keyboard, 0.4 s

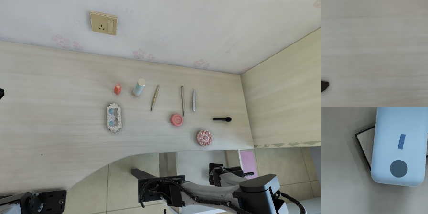R 569 784 -95, 52 86 -2, -6 1 -100, 42. L -267 395 121, 0 88 47, 100 -1 1, 93. Camera 705, 30 91 29, 95 -32 0

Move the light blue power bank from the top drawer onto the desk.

R> f1 q1 x1
